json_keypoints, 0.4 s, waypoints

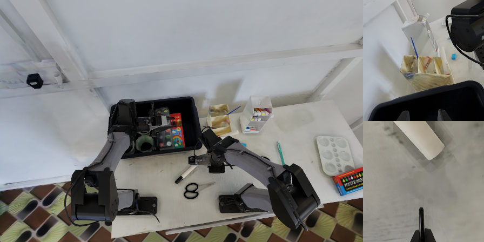R 160 -116 37, 5 4 -100, 100 -2 5, 5. L 287 56 214, 17 -96 -21, -92 -8 -39, 29. Camera -89 15 900, 49 0 -87, -2 -100 -2
{"right": {"points": [154.1, -121.4, 156.3, 147.9, -116.1, 36.0, 172.6, -116.7, 37.2]}, "left": {"points": [266.4, 172.0, 239.4, 264.5, 54.5, 204.8, 309.6, 58.4, 223.8]}}

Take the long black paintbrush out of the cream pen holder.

{"right": {"points": [146.5, -126.1, 143.1, 137.2, -126.8, 23.1, 157.2, -127.0, 23.2]}, "left": {"points": [266.6, 172.0, 239.3, 264.3, 54.5, 204.8, 309.7, 58.3, 224.0]}}
